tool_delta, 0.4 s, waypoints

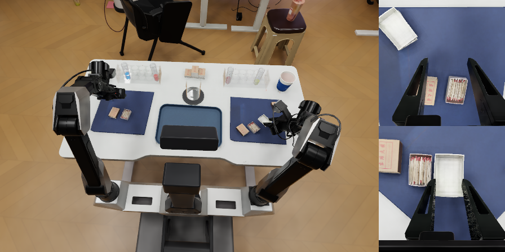R 359 843 467, -41 74 54, 80 0 61, 31. L -323 826 599, 15 85 50, 99 -10 -12, 47. Camera 909, 0 88 47, 100 -1 0

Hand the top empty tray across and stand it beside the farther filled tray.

R489513496497500504499 L511466506515494486501
